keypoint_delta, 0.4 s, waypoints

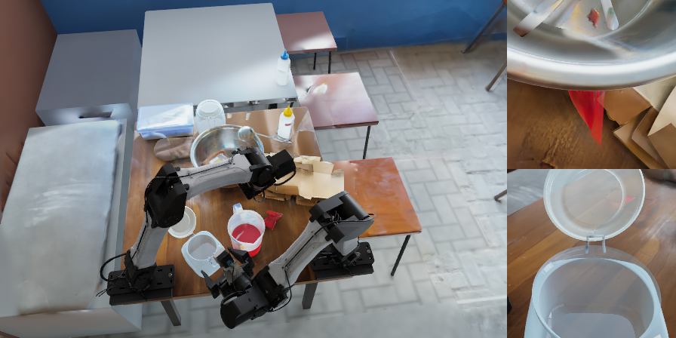R -96 981 353, -66 29 69, 72 -1 69, 95. L 5 981 608, -9 90 42, 83 -16 54, 39. Camera 1111, 0 83 56, 100 0 0

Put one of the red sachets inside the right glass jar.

R500500500503500503497500497 L496520504503501497508500505
